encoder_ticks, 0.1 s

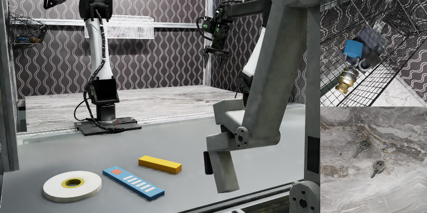R joints 12 64 61 -72 -1 36, 210 -257 167, 25 7 -97, -38 -91 -16, 65. L joints 9 98 128 -63 -17 -33, 423 424 428, 73 43 -53, 64 -70 32, 19. Camera -944 541 271, 89 -41 -21, -42 -91 0
2187,2773,2740,1227,2040,2452,65,2152,3164,3503,1334,1852,1673,19

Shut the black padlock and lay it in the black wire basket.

2187,2773,2740,1227,2040,2452,66,2110,3085,3436,1357,1783,1798,20
